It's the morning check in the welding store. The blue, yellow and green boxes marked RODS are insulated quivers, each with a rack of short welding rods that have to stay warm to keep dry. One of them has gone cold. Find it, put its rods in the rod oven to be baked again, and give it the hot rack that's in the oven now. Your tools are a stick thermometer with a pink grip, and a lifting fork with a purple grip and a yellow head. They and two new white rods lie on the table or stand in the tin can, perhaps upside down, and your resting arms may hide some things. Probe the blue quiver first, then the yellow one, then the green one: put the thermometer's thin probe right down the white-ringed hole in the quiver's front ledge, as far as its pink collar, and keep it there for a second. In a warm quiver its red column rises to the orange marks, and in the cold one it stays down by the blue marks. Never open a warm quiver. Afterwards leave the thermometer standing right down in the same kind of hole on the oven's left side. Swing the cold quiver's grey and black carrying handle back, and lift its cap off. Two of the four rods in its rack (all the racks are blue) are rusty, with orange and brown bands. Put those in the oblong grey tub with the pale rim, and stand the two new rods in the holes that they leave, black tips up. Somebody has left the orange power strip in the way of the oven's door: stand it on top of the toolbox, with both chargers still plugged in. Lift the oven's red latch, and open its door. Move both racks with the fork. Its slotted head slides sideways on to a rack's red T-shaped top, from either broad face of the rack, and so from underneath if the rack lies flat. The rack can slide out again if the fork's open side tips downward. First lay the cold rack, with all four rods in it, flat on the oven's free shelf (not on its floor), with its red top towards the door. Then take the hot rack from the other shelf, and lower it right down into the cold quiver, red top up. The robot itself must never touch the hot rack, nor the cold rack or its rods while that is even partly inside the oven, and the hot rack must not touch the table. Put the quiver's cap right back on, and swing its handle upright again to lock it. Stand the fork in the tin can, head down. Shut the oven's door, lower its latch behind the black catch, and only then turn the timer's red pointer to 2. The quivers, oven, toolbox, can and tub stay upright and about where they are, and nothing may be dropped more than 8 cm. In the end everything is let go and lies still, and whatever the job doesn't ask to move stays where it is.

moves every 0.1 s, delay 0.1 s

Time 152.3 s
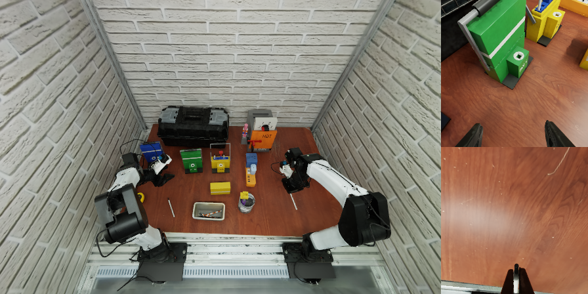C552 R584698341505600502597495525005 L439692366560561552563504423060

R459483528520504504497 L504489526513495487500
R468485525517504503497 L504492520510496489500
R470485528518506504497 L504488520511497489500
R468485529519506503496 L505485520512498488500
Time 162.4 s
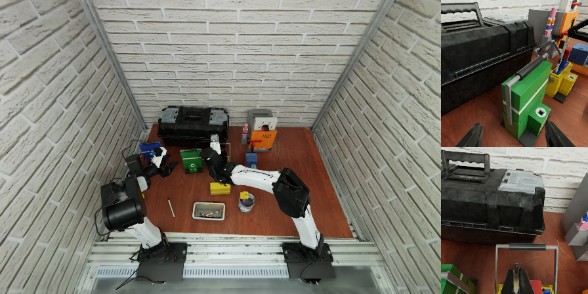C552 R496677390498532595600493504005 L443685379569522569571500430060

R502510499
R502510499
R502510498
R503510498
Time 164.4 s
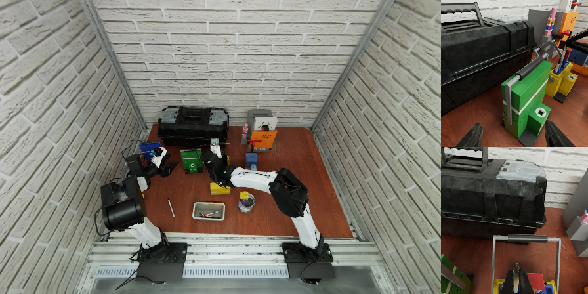C552 R497682390498533594600492504005 L443685379569522569571500430060

R501507501
R500508500
R500505500
R500503500
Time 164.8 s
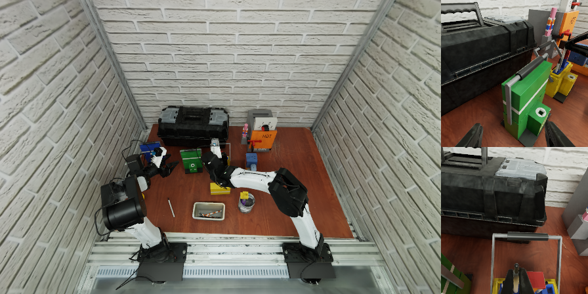C552 R497684390499533594600492504005 L443685379569522569571500430060

hold
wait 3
R500509501
R501517501
R501523501
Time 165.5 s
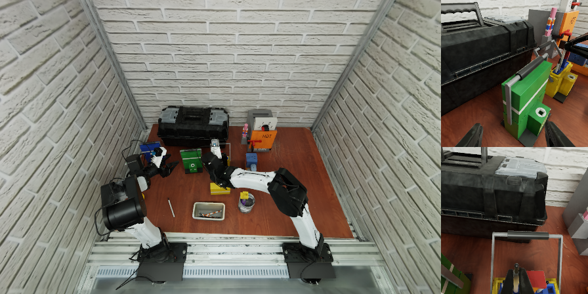C552 R497686390499533594600492504005 L443685379569522569571500430060

R502524501499500501496
R502517501499500505496
R503511502500500509496
R502504502500500508496
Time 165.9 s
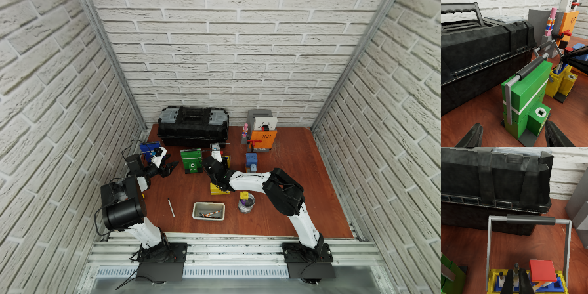C552 R498693389498534594600493505005 L443685379569522569571500430060

R501501502500500506496
R500498502500501504496
R500497501500501503496
R500497501
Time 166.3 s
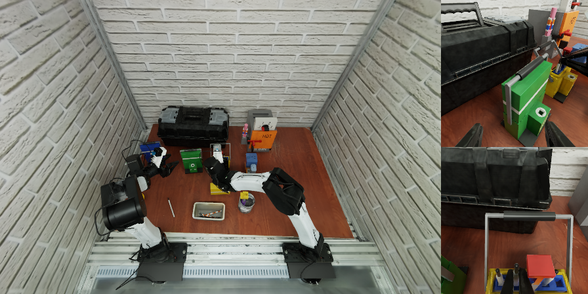C552 R499694390497535594600497505005 L443685379569522569571500430060

R500497501
R500497500
R499497500
R499501500
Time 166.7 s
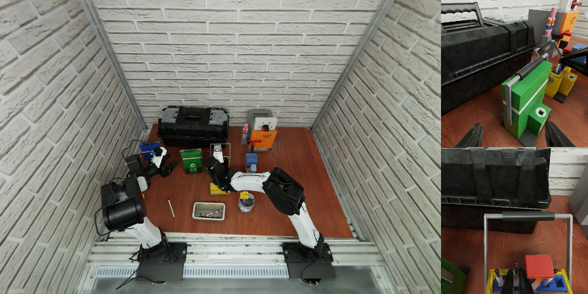C552 R499694390497535594600498504005 L443685379569522569571500430060

R499505500
R499508500
R499511500
R500511500
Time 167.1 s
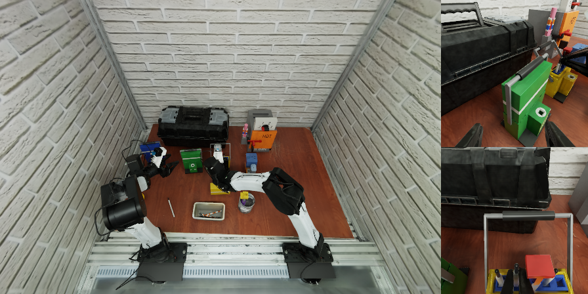C552 R498695390497534594600499504005 L443685379569522569571500430060

R500508500
R500505500500499500514
R500504500501499500509
R500504499500499500506
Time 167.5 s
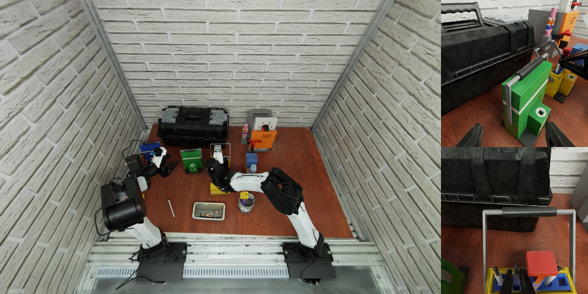C552 R498696390496534594600499504015 L443685379569522569571500430060

R500504499
R500503500
R499503500
R500503500
R500503499
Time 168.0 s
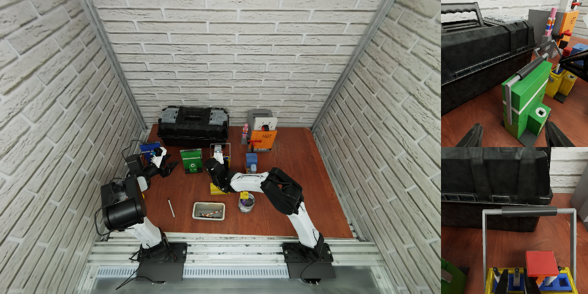C552 R499697390496534594600500504014 L443685379569522569571500430060

hold
R500500498
R500499498
R500499498
R500498498
R500498498
R500498498
R500498499
R500498499
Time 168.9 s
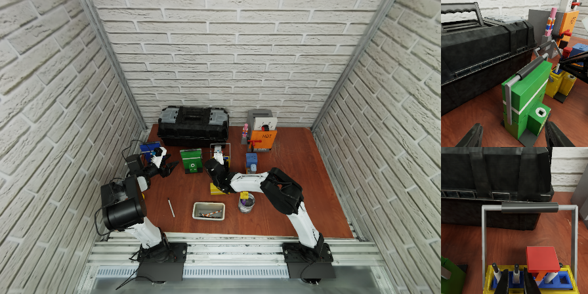C552 R499698390496535594600499505013 L443685379569522569571500430060

R501497499
R501497500
R502496494
R502494489
R502492487
R501487490
R500483491502501502500
R499483491502501503500
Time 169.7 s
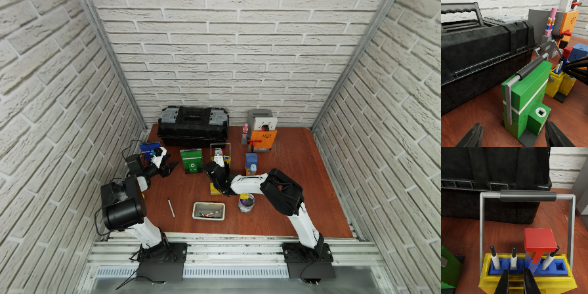C552 R500700387497536593600496505013 L443685379569522569571500430060

R498482489502501503500
R497482489502500503500
R497481488502500503500
R497483491501500503500
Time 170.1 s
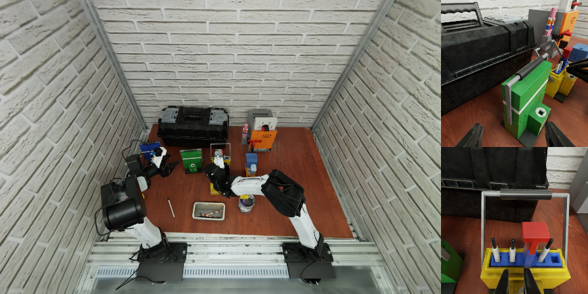C552 R500699384497535593600495504013 L443685379569522569571500430060

R497484494501501504500
R498485496501501504500
R498485497502501504500
R497485497502500504500
